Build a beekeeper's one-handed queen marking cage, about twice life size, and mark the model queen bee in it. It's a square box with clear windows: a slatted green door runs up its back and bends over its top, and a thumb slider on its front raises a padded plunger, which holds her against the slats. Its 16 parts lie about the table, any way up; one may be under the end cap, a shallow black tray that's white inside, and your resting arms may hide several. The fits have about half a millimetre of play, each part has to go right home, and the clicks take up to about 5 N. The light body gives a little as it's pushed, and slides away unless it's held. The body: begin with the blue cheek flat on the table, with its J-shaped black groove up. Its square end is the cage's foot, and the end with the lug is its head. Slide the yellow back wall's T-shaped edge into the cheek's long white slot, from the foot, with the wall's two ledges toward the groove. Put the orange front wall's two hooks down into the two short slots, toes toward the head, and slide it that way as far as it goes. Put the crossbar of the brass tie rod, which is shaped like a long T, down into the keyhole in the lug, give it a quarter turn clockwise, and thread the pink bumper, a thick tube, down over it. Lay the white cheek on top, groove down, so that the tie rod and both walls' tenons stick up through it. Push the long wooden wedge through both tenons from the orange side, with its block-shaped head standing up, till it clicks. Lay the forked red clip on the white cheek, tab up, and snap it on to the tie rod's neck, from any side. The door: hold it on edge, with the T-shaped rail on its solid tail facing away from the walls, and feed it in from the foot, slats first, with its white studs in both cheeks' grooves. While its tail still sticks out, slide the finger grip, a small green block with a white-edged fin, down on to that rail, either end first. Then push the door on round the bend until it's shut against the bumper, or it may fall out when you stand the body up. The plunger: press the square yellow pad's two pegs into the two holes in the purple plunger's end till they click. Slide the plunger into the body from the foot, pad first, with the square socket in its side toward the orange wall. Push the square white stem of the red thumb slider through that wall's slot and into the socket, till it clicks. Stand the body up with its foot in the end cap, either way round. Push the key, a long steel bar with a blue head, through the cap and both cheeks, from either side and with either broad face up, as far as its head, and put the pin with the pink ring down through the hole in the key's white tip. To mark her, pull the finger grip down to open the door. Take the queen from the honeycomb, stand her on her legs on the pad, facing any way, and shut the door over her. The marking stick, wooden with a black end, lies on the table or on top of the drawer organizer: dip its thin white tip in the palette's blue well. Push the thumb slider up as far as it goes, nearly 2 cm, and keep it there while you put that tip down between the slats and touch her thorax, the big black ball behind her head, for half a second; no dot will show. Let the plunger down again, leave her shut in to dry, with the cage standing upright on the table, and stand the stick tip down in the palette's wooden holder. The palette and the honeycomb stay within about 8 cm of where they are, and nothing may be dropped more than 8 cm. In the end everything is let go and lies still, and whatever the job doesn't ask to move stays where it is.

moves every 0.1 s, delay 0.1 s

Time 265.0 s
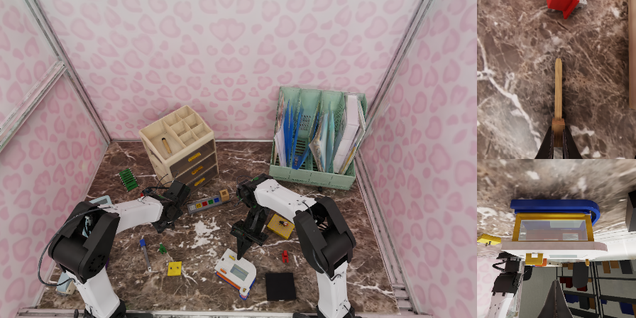C550 R498702320462571441584500445000 L429721364467587536572499569011

L513477475501512500490
L514490469498515501490
L516496466498517501490
L513496471499515500490
L519491471501517499490
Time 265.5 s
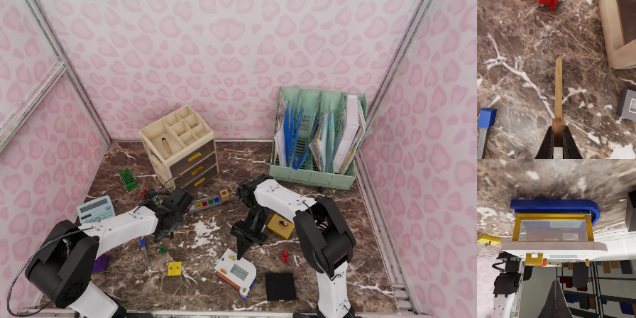C550 R498702320462571441584500445000 L435714354473587542584499555011

L521491470501518498490
L517494473500516499490
L519493471500517498490
L520494468499518498490
L516496471499515498490
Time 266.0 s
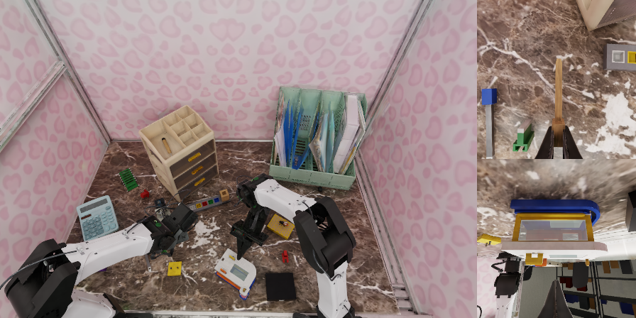C550 R498702320462571441584500445000 L442711343482586547593500536011

L519495469499517498490
L520496466499518499490
L515497471499515499490
L516496469499516499490
L516496467499517499490
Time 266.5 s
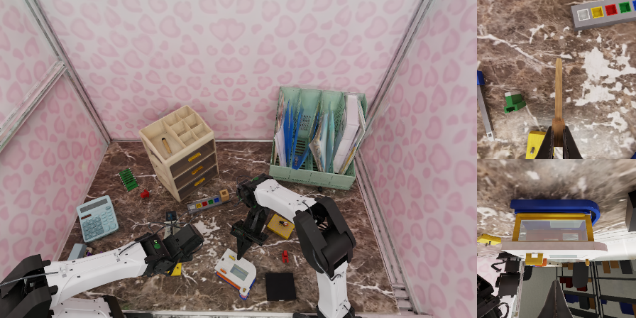C550 R498702320462571441584500445000 L450709331493586550599500514011

L514497470499515500490
L515497469499516500490
L515497467499516500490
L512497472499514499490
L513496470499514499490
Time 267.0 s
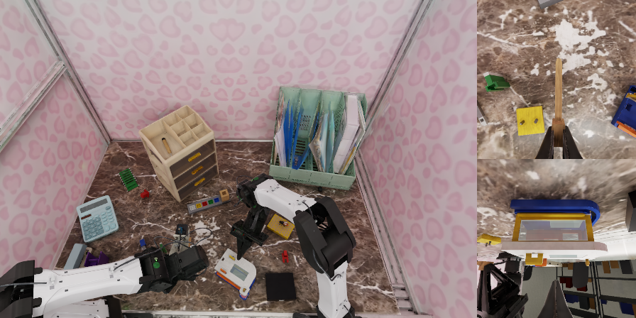C550 R498702320462571441584500445000 L458708319504587550599501490011

L513496469499515499490
L512497472499513499490
L514495471499514498490
L516494471499514498490
L515493474499513498490
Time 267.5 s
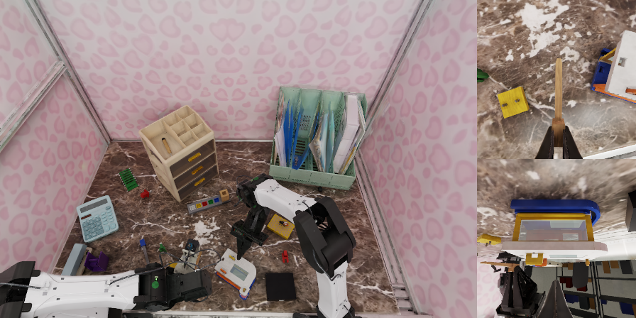C550 R498702320462571441584500445000 L463707308513587547595502469011

L516491476499511497490
L515492480499510497490
L515493480499510497490
L513494482499509498490
L511494486499507498490
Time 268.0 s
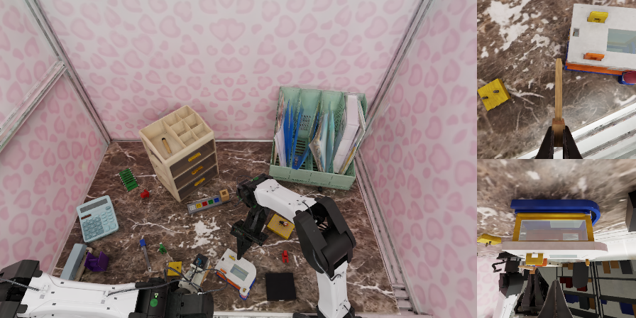C550 R498702320462571441584500445000 L468706298521587545589502454011

L510497490499505498490
L510500493499505498490
L510502494499505498490
L511502494498505497490
L512502494498505496490
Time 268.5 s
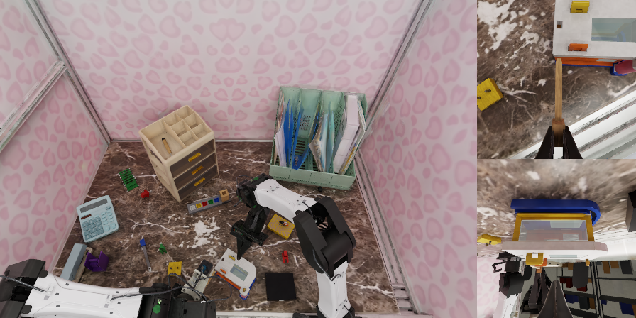C550 R498702320462571441584500445000 L470706296522587544586504449011

L512502494498505496490
L509501494498504497490
L507501494498503497490
L505500495498503497490
L505499496498502497490
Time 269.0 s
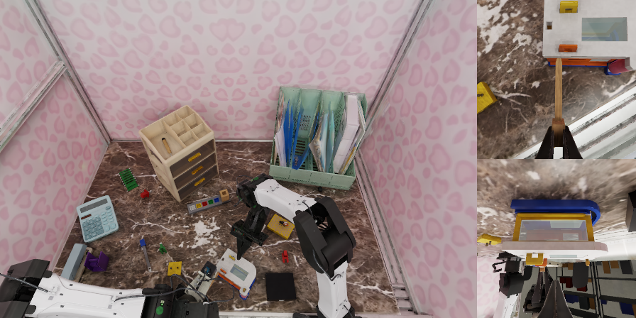C550 R498702320462571441584500445000 L472707295524587543584504446011

L504500496498502497490
L504500496498502497490
L503500496498502498490
L501500497
hold
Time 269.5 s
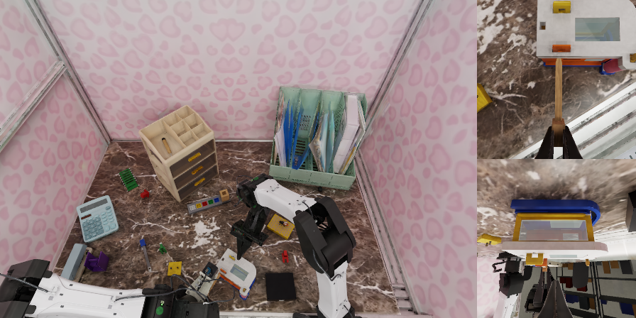C550 R498702320462571441584500445000 L474707294526587541584501445011

hold
hold
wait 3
R500505500 L501501502500499500490
R500510500 L503502504
R500515500499499501500 L504503506500498499490
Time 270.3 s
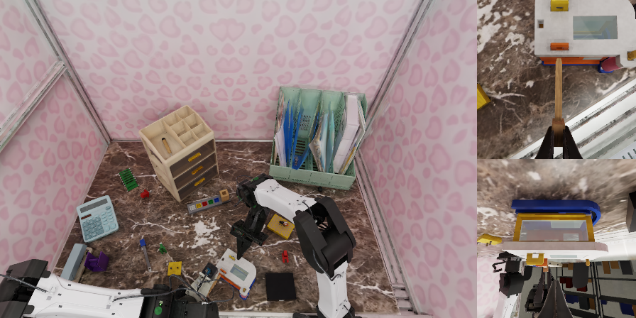C550 R498702320461571442584501445000 L474707294527587541583500444011

R501520498 L506504506
R503524496497499499500 L504505506
R503527496496499499500 L502505504
R505528497498498498500 L501504503
R507528498500497496500 L500503503
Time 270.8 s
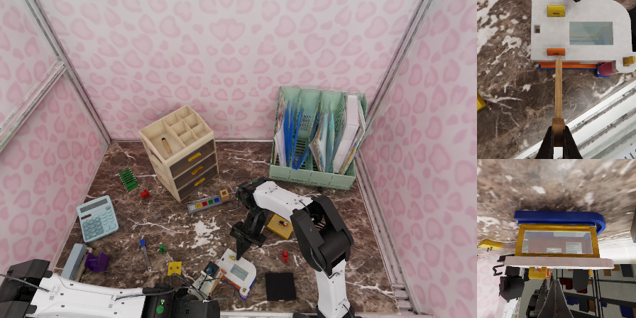C550 R498707321461572442584502446000 L475707294528587541583499445011

R508527498501496495500 L499504503
R507522498501496496500 L499504503
R507522497500496496500 L499503502
R508524498501496495500 L500502501
R509527499501496494500
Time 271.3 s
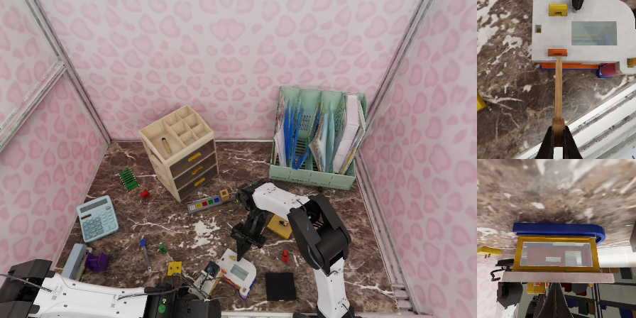C550 R498710321462573443584502446000 L475708295527587541584500445011

R511529500502496494500
R512532501503495493500
R513535501503495492500
R512535501503495492500
R513534501503495492500
R513534501503495492500
R513534501503495492500
R513534501503495492500
R513534501503495492500
R513534501503495492500
R513534500503495492500
R513534500503495492500
R513534501503495492500 L501499501
R513534501503495492500 L501498502
R513534500503495492500 L502498503
R513534501503495492500 L504498504
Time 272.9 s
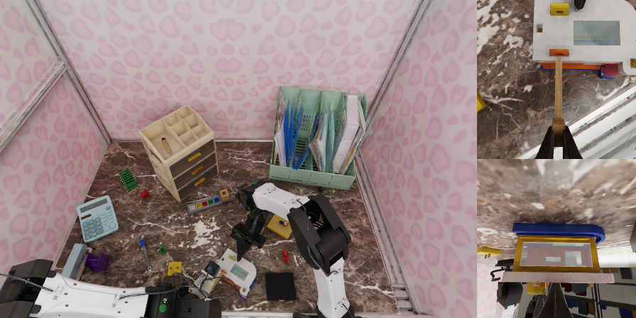C550 R498710321462573443584502446000 L475708296527587541584500446011

R513534500503495492500 L504498504
R513534500503495492500 L504498504
R513534501503495492500 L504499503
R513534501503495492500 L504499502
R513534500503495492500 L505499503
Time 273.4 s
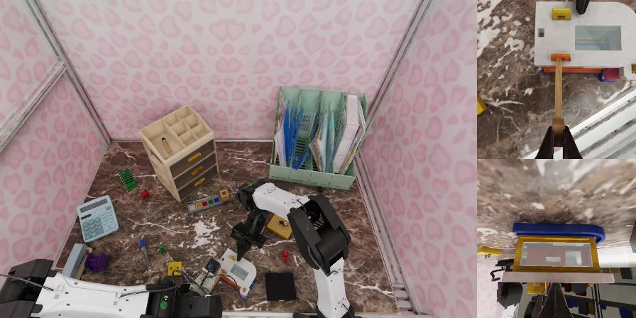C550 R498710321462573443584502446000 L476708297527587541584500446011

R513534500503495492500 L505499504
R513534500503495492500 L503499503
R513534500503495492500 L503499502
R513534500503495492500 L502499501
R513534500503495492500
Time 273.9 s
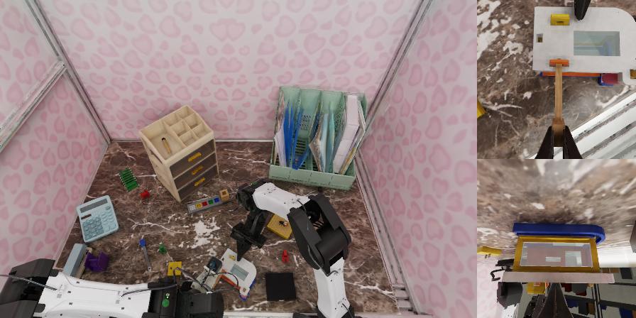C550 R498710321462573443584502446000 L477708298527587541584499446011

R513534500503495492500
R513534500503495492500
R513534500503495492500
R513534500503495492500
R513534500503495492500
R513534500503495492500
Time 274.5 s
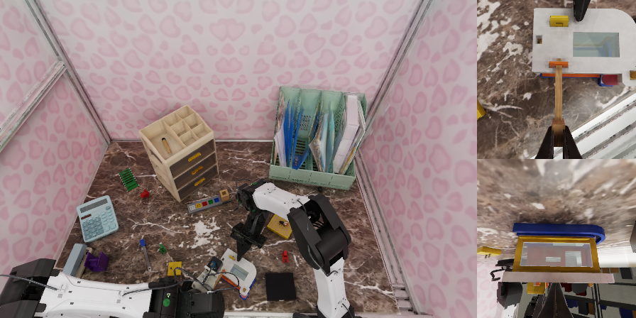C550 R498710321462573443584502446000 L477708298527587541584500446011

R513534500503495492500 L502498503
R513534500503495492500 L505496506499499500490
R513534500503495492500 L508497510
R513534500503495492500 L508498511
R513534500503495492500 L506499508
R513534500503495492500 L506499507
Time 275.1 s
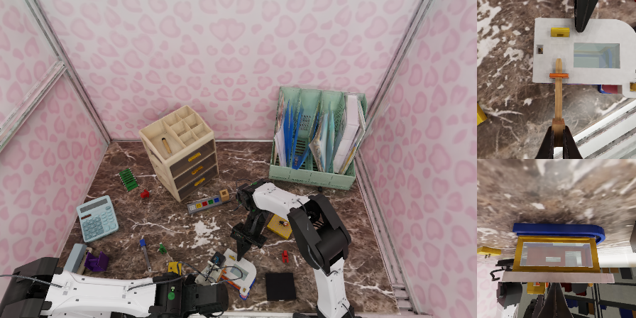C550 R498710321462573443584502446000 L479708301525588540585500447011

R513534500503495492500 L507498508
R513534500503495492500 L508498509
R513534500503495492500 L507498507
R513534500503495492500 L506499507
R513534500503495492500 L506500507500501499490
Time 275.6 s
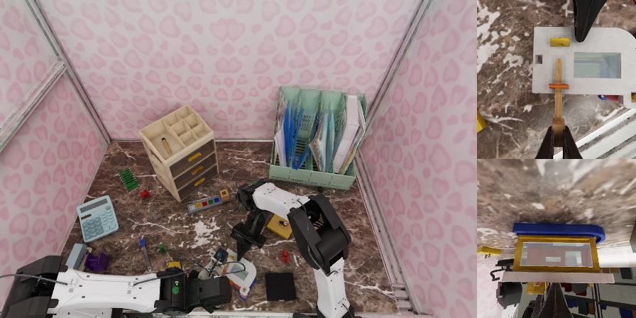C550 R498710321462573443584502446000 L480708303525588540584500446011

R513534500503495492500 L506501508
R513534500503495492500 L505501506
R513534500503495492500 L503501502
R513534500503495492500
R513534500503495492500
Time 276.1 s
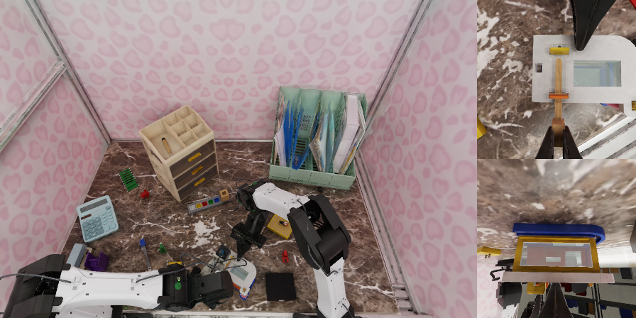C550 R498710321462573443584502446000 L481708305525588539584500446011

R513534500503495492500
R513534500503495492500
R513534500503495492500
R513534500503495492500
R513534500503495492500
R513534500503495492500 L502500501
R513534500503495492500 L502500503
R513534500503495492500 L503500504
R513534500503495492500 L503499504
R513534500503495492500 L503499503
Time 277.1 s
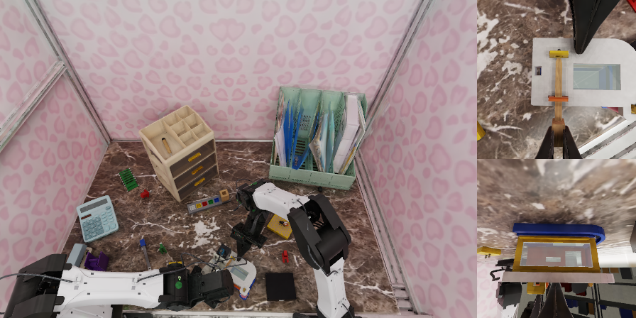C550 R498710321462573443584502446000 L482708306526588540584500446011

R513534500503495492500 L503499503
R513534500503495492500 L503500503
R513534500503495492500 L502500503
R513534500503495492500 L502500503
R513534500503495492500 L502500503
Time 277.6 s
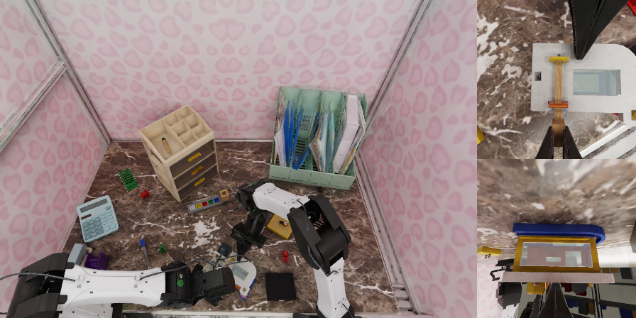C550 R498710321462573443584502446000 L483708307526588540584500446011

R513534500503495492500 L502500502
R513534500503495492500
R513534500503495492500
R513534500503495492500
R513534500503495492500
R513534500503495492500
R513534500503495492500
R513534500503495492500
R513534500503495492500
R513534500503495492500 L501500501
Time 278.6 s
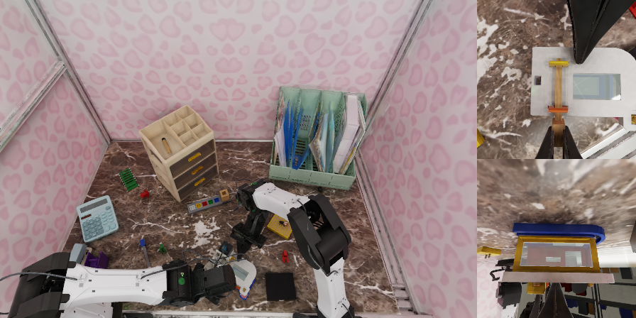C550 R498710321462573443584502446000 L483708308526588540584500446011

R513534500503495492500 L502500503
R513534500503495492500 L503500505
R513534500503495492500 L504501506501500499490
R513534500503495492500 L504501506
R513534500503495492500 L505501508503499498490
R513534500503495492500 L504501507502499498490
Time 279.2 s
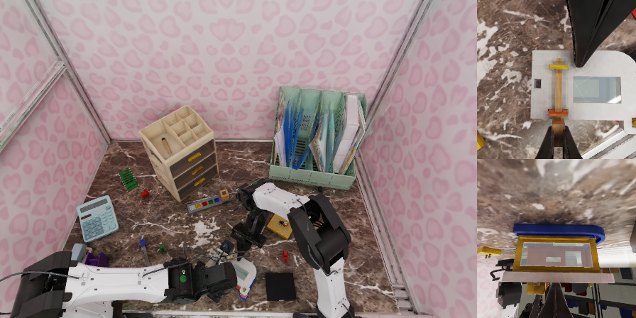C550 R498710322462573443584502446000 L484708309526588539584500445011

R513534500503495492500 L504501507502499498490
R513534500503495492500 L504501506502499498490
R513534500503495492500 L503501505502499498490
R513534500503495492500 L502500504
R513534500503495492500 L502500504
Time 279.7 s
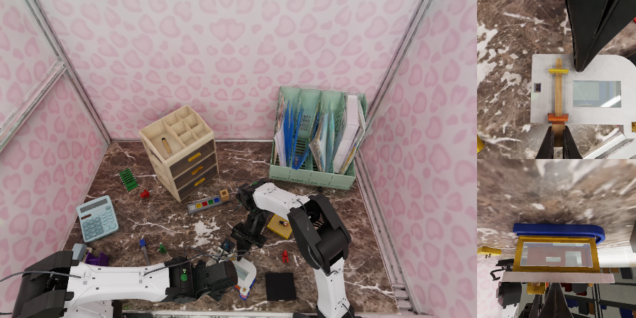C550 R498710322462573443584502446000 L485708310526588540584499446011

R513534500503495492500 L502500504
R513534500503495492500 L502500504
R513534500503495492500 L502499501
R513534500503495492500 L501498499501500499490
R513534500503495492500 L501498500501500499519
R513534500503495492500 L501498500501500499519
R513534500503495492500 L501498500501500499516
R513534500503495491500 L501497500
R513534500503495491500 L501497501
R513534500503495491500 L500497501
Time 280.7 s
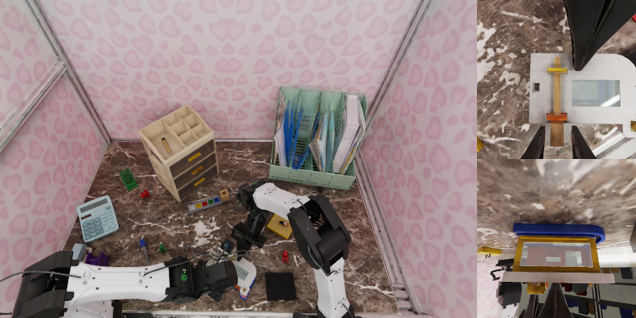C550 R498710321462573443584502446000 L485708310527588539584499445029

R511528501502496493500 L500497502
R510522501502497494500 L500497502
R507516502502498496500 L500497502
R505512502502499497500 L500498502
R504511502501499498500 L500498502
R503507501 L500498501
R501504501501499499500
R500502501501500500500
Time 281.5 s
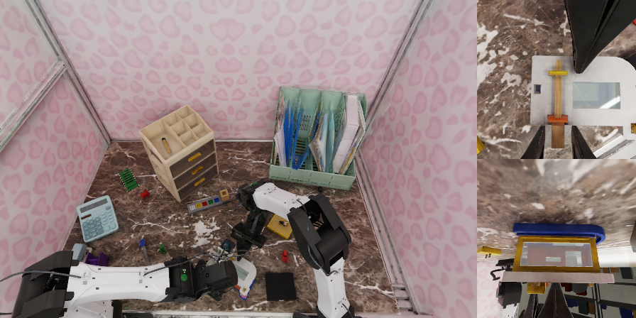C550 R498710321462573443584502446000 L485708310527588540584499446029

R499499501
R500497501
R500494501
R500493501
R501494500
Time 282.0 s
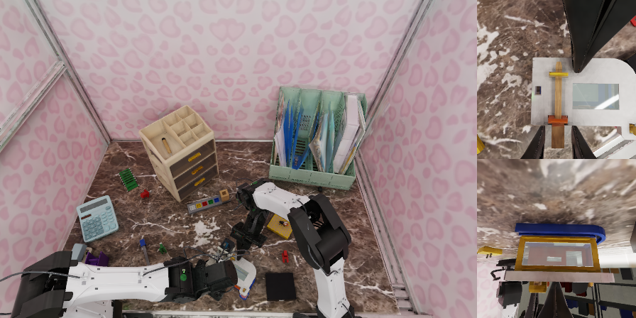C550 R498709322462573443584502446000 L485708310527587540584499446029

R502495498
R502496497
R502496497
R502496497
R502496497
R501498498
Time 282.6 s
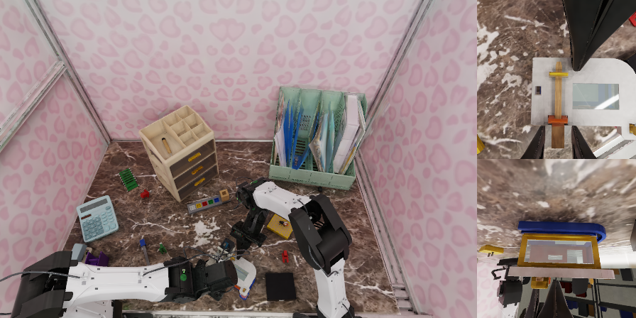C550 R498708322462573444584503446000 L485708310527587540584499446029

hold
hold
hold
R503486503
R505472506
R505467506
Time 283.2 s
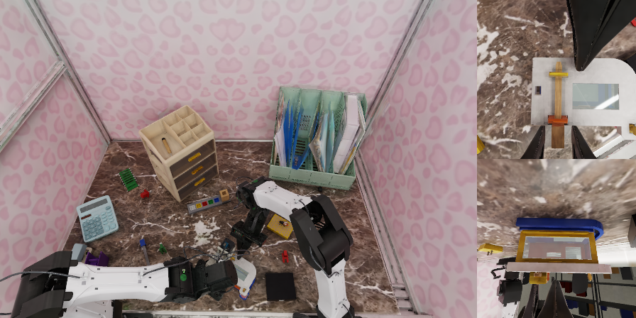C550 R498706322462573443584502446000 L485708310527587540584499446029

R516478506506495499500
R527492503510491497500
R532503503513488495500 L495488493
R533509504514486494500 L491475487
R529511503513487495500 L490469486
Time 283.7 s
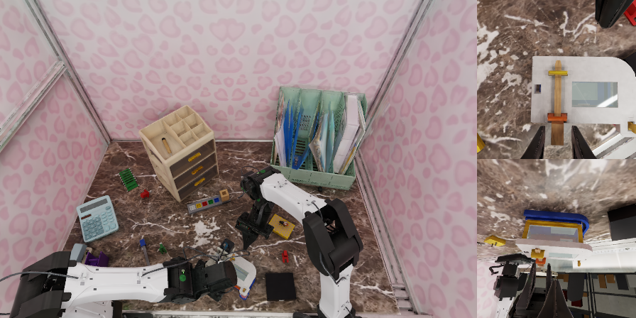C550 R504699325467580450587505451000 L484706309528587540584499445029

R530514505514486494528 L492477496496505500500
R533515507517485495528 L493492505492509501500
R535515511520483495518 L494504509487516502500
R536515513522482495500 L499507508484521501500
R535515515523482494500 L504506505483525499500
